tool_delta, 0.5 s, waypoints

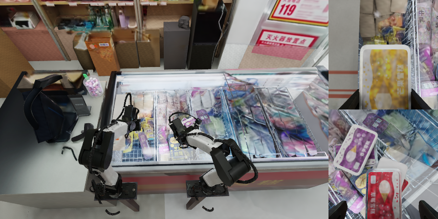R 149 928 457, 32 82 48, 78 6 -62, 93. L -190 951 542, -1 85 52, 100 -1 4, 60. Camera 991, 0 82 57, 100 0 0

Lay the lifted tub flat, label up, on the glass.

R494501509499499500501 L494500508500500500498
